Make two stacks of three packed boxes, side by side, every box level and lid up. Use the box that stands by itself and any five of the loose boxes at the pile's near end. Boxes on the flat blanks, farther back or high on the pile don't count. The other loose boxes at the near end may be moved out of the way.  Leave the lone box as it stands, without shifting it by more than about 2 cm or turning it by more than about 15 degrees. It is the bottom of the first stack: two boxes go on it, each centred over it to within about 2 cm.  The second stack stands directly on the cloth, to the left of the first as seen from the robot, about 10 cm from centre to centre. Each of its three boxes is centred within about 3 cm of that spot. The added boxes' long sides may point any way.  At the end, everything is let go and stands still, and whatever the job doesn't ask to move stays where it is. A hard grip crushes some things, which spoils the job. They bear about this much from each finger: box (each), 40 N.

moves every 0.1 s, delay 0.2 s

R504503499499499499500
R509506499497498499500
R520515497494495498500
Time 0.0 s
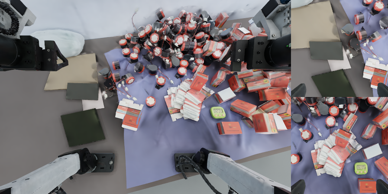C566 R566563307499588548600502500094 L429561306499587549600500501094

R528524496491492497500
R520523496491491498500
R518525495490489498500
R520526494490487498500
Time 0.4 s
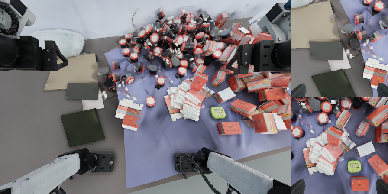C566 R572565306501589546600498500094 L429561306499587549600500501094

R524528492489487498500
R528532492488487498500
R527532493488486498500
R526531493488486498500
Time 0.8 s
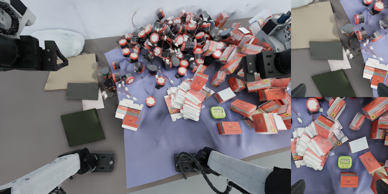C566 R583573305502593536599494509094 L429561306499587549600500501094

R529531493488486497500
R531532493488485496500
R531530493488486496500
R531532493488486495495
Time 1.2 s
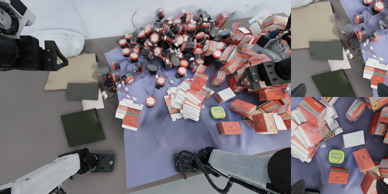C566 R592582303501597525598494520094 L429561306499587549600500501094

R532533493487485495495
R528531493488486495500
R529533492486485495500
R528535492485485495500
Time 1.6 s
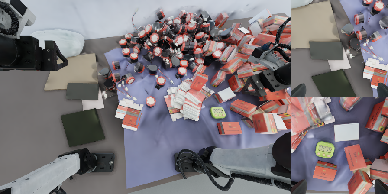C566 R601592302502599514594493533090 L429561306499587549600500501094

R525532492486487495500
R523534491486487496500
R520531490487488496500
R518530490488489496500
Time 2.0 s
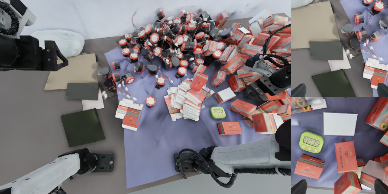C566 R609600301505600504590493544090 L429561306499587549600500501094

R513524491490492497500
R509521492492495499500
R506519492495497500500
R503520492495499501500
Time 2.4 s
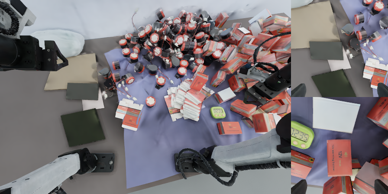C566 R614608300511599496584493554090 L429561306499587549600500501094

R502520491495499501500
R501517493496499501500
R501516493496499501500
R501515493496500502500
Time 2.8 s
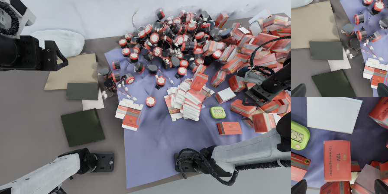C566 R615612300511599495583493555090 L429561306499587549600500501094

R501515493496500502500
R500515492496500502500
R499513492496500502500
R498510492496500502500
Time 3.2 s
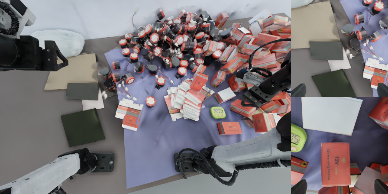C566 R616615300512599496583492556090 L429561306499587549600500501094

R499508493496500502500
R498508492495500502500
R498507492495500502500
R498507492495500502500
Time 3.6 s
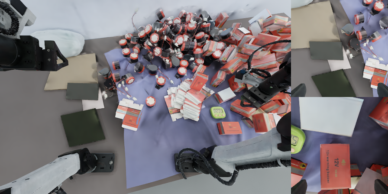C566 R616616300512599496583492556090 L429561306499587549600500501094

R497505493496500502500
R497502494497500502500
R497500496
R497500496
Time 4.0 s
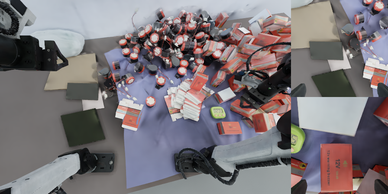C566 R617617299512599494583494556090 L429561306499587549600500501094

R497500497
R498499498
R499499499
hold
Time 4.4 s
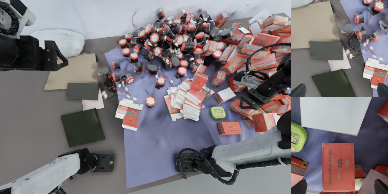C566 R616618298511599493583495556089 L429561306499587549600500501094

hold
R501498501
R501498502
R501498502
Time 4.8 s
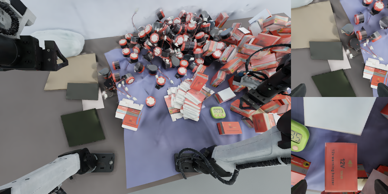C566 R616618298510599491583497556089 L429561306499587549600500501094

R501498502
R501498502
R501498502
R501498502
R501498502
R501499501
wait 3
R500504502500501500500
R500508503499502500500
R500514502
R501520501
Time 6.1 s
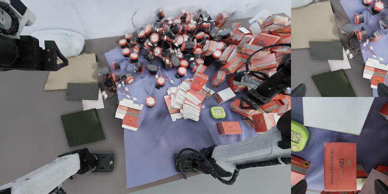C566 R616618298510599491583496556089 L429561306499587549600500501094

R503523501
R503525500
R503525500
R504522501
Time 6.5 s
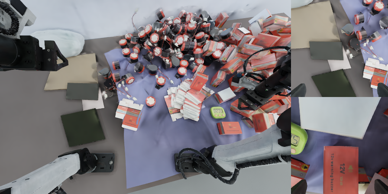C566 R616621298509599490583498556089 L429561306499587549600500501094

R504519501
R504518500
R503518499
R503518499500501499495
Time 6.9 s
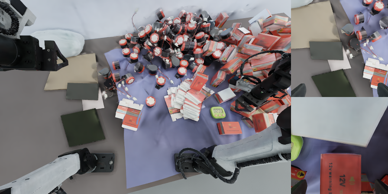C566 R616626298509599490583498556089 L429561306499587549600500501094

R503518499500501499495
R502515499500501499490
R501512499500501498490
R501510499500501498490
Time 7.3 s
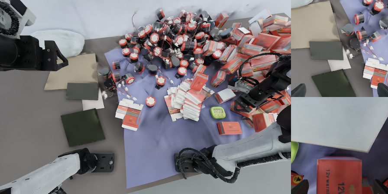C566 R617628298509599490583498555085 L429561306499587549600500501094

R501509499500501499490
R500508499500501499490
R500508499500501499490
R500507499500501499490
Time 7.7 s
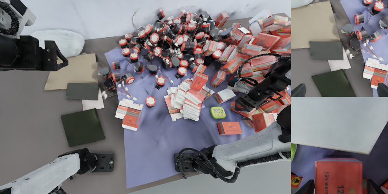C566 R617629298509599490583498555067 L429561306499587549600500501094

R501505500501501499490
R501502501501501499490
R500501500500501500490
R500501500500501500490
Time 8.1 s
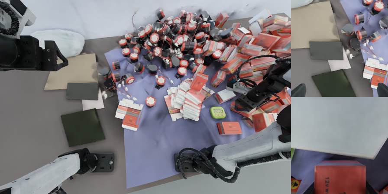C566 R617631297510599490583497555053 L429561306499587549600500501094

R500501500500501500490
R500501500500501500490
R500501500500501500495
R500501500500500500495
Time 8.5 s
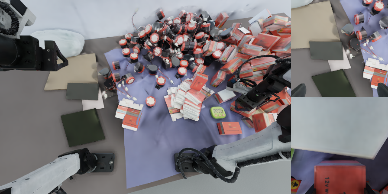C566 R617631297510599490584497555050 L429561306499587549600500501094

R500501500500500500495
R500501500500500500505
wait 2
R499499500
R498497500
R496490501
R495484503
R491472505501502500500
R486460507501504499500
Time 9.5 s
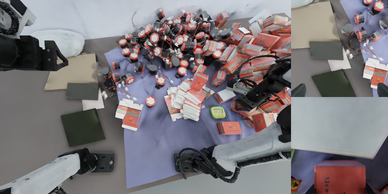C566 R617631297510599490584497554050 L429561306499587549600500501094

R477448508503510497500
R471441507505515495500
R467439500506521493500
R468440495506524492500
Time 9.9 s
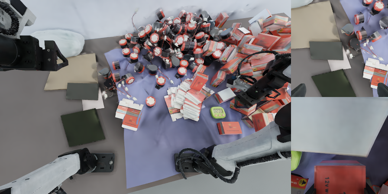C566 R613626300510599489587496548050 L429561306499587549600500501094

R469448490506526492500
R469456485506527492500
R469466480506527492500
R468474474505528493500
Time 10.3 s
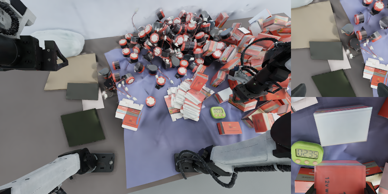C566 R605615301515599493595487528050 L429561306499587549600500501094

R469481473506527494500
R471483474507527493500
R473484477509527493500
R475483480511527493500
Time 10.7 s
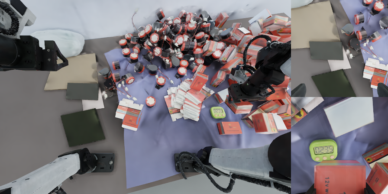C566 R596611296519598493598481501050 L429561306499587549600500501094

R478484482512527493500
R479485483512527492500
R480485485513527492500
R481485486513526492500
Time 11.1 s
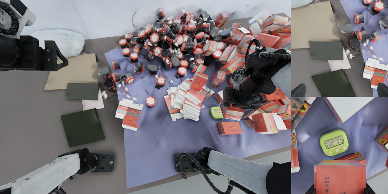C566 R589611291522597495595477478050 L429561306499587549600500501094

R482485486514527492500
R483486486514527492500
R484488485513527492500
R485489484513527492500
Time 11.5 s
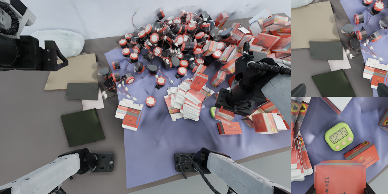C566 R581610287528596500583476450050 L429561306499587549600500501094

R487490482513527493500
R488491480513527493500
R490493479513527492500
R491496479513527492500
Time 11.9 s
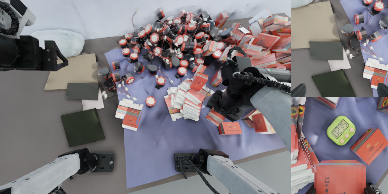C566 R575610285533594503567479429050 L429561306499587549600500501094

R495501478513527492500
R498505477514527492500
R503513475515526491500
R507519477516524491500
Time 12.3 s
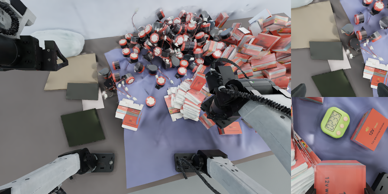C566 R571613280539592504547484413050 L429561306499587549600500501094

R509514486515518493500
R510511495515513494500
R509509501514508495500
R509510501511505495500
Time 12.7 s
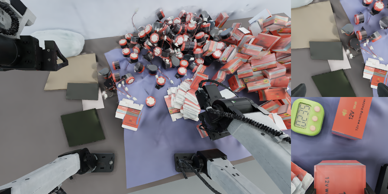C566 R572622271544590501527487405050 L429561306499587549600500501094

R509508502510504495500
R508503504509502496500
R507501506508501496500
R506499507507500497500
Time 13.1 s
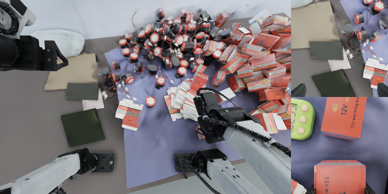C566 R573629269547588503519493402050 L429561306499587549600500501094

R505500506506500497500
R505500505505500497500
R505499505504499497500
R504498505504499497500
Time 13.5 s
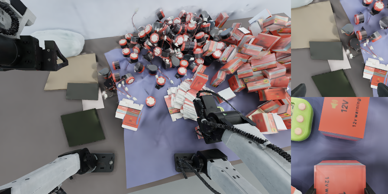C566 R574631269547588506518497402050 L429561306499587549600500501094

R505498504503499496500
R504497503502499496500
R505495503502499496500
R505495503503500497500
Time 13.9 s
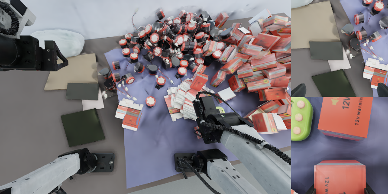C566 R574633270547588507518499402050 L429561306499587549600500501094

R505494503503500497500
R504495503502499497500
R504495503502499497500
R504495503502499497500
R504496503501499497500
R502496502
R501497501
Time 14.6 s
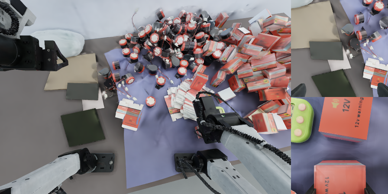C566 R574633270548587508518499402050 L429561306499587549600500501094

hold
hold
hold
hold
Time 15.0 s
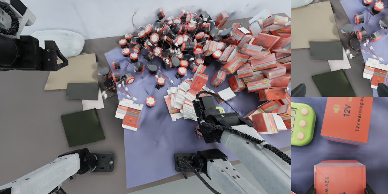C566 R575632270550586509518499402050 L429561306499587549600500501094

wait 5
R499501500
R499504499
R499504499500500501519
R499504499500500501519
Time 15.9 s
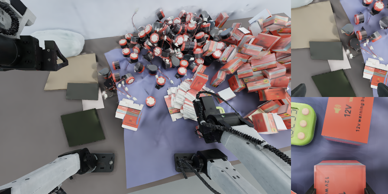C566 R575632270550586509519500402050 L429561306499587549600500501094

R499504499500500501512
R499504500
R499504499
R499504499
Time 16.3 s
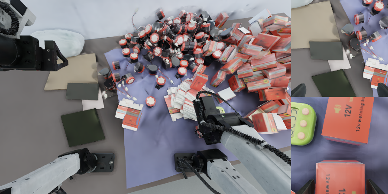C566 R575632270550586509519499402069 L429561306499587549600500501094

R498502499
R498500499
R497494499
R497488498
R499482498
R502477499
R511475499499501500500
R520475499498501499500
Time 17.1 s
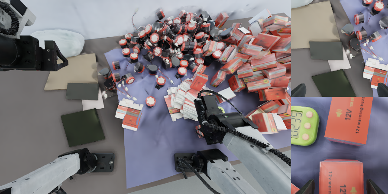C566 R575629271550586511519501402069 L429561306499587549600500501094

R529475499497502495509
R533475502497502492509
R532477504497501491505
R536476509499504486509
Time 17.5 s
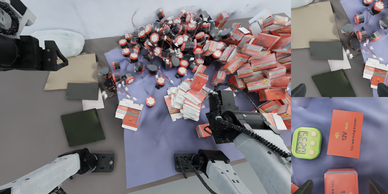C566 R582622271552585509513503401075 L429561306499587549600500501094

R540476515501506483508
R534479516502505484500
R535481518504507482506
R537482520505509479506
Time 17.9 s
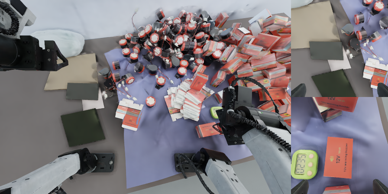C566 R591616271560580503508498400085 L429561306499587549600500501094

R542484518506512475505
R545487517507513473500
R544493513508512476500
R540498508507510480500
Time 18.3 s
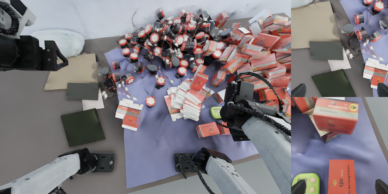C566 R599615273571571498501496400092 L429561306499587549600500501094

R534503505505507484500
R523500506504504488500
R519500506504502491500
R518501505503501494500
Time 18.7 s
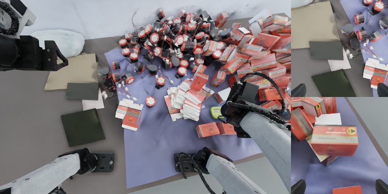C566 R611615275582557492489501401093 L429561306499587549600500501094

R517505502502501495500
R514506503501500497500
R512506504
R510505505
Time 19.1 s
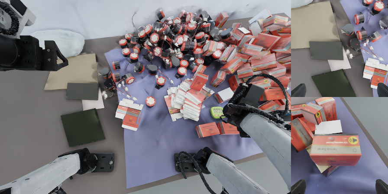C566 R615616275584553491488503401093 L429561306499587549600500501094

R510508505
R509509505
R508509505
R505507505
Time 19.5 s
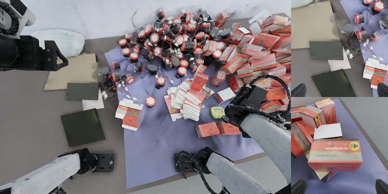C566 R618616274585551490487502401093 L429561306499587549600500501094

R503506506
R502506505
R501506505
R501506504
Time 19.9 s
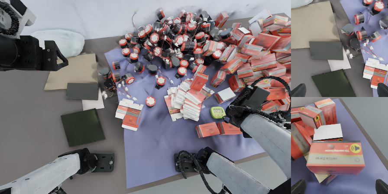C566 R620617275585551491488502401093 L429561306499587549600500501094

R501505504
R501502503
R501500502
hold
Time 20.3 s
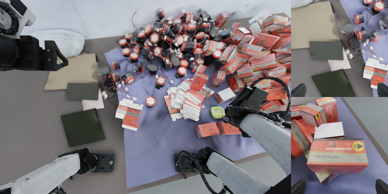C566 R620618275585552492489504401093 L429561306499587549600500501094

hold
hold
hold
R504503500499501499500
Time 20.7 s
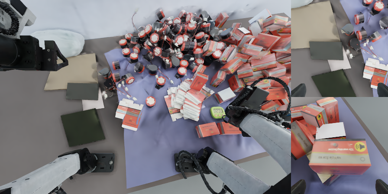C566 R620618276585552493489505401093 L429561306499587549600500501094

R507506501
R513509501
R516508500
R514505502
R513503504
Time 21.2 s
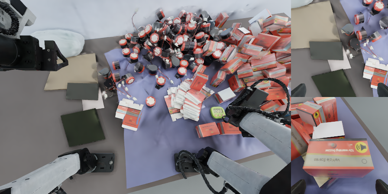C566 R622621275585552490487503401093 L429561306499587549600500501094

R511502505
R511502504
R509502504
R507501504
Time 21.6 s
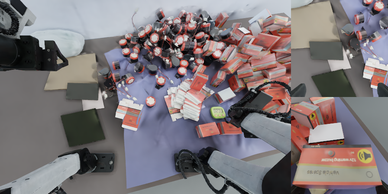C566 R626623275585551490486503401093 L429561306499587549600500501094

R507502504
R508503503
R507503502
R504501503501499499495
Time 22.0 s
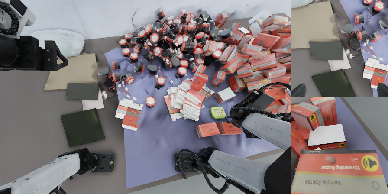C566 R628624275585551490487503401093 L429561306499587549600500501094

R502499504501499499495
R501499504501500499490
R501499503500500499490
R501499503500500499490
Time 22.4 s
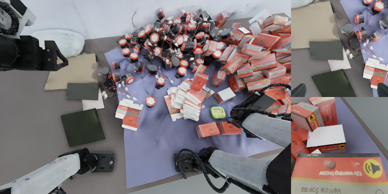C566 R630625275586551491487503401087 L429561306499587549600500501094

R501498502500500499490
R501498501500500499495
R501498501500500499495
R501498501500500499495
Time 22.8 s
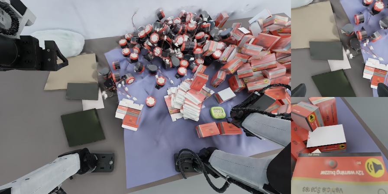C566 R630625275586551491487504401080 L429561306499587549600500501094

R501498500500500499505
R501498500
hold
hold
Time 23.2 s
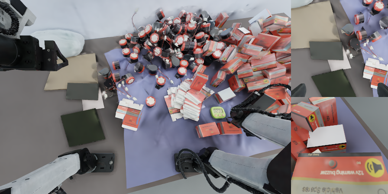C566 R630625275586551491487504401080 L429561306499587549600500501094

hold
R500497499
R500495499
R499489496
R497482494
R488477489499499504500
R478475485498497508500
R469480483495493514500
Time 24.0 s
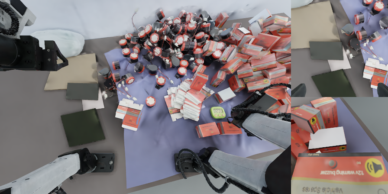C566 R630622275586550491488504401080 L429561306499587549600500501094

R463486484494491519500
R458492487492488524500
R454497488491487527500
R451499489490486529500
